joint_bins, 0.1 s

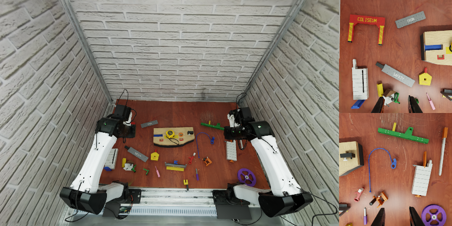R joints 9 71 82 -76 4 8, 269 -275 259, 43 -1 -90, -1 -100 0, 31. L joints -10 72 83 -76 -5 -9, 271 268 259, 42 0 -91, 0 -100 -1, 30. Camera -107 56 915, 62 -1 -79, 1 -100 2

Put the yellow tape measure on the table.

125 124 123 138 117 122 83 124 134 132 124 131 111 82
